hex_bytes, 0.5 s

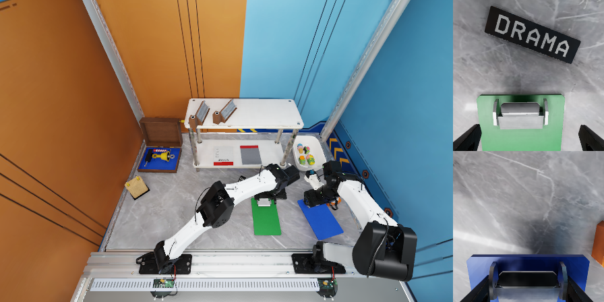R 399 778 379, -4 98 20, 97 -1 26, 68. L 203 802 413, 3 97 23, 100 -3 0, 94. Camera 863, 1 76 65, 100 -1 0

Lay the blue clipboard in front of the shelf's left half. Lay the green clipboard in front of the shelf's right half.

8008008008008008006C95E255B7037758697F1016
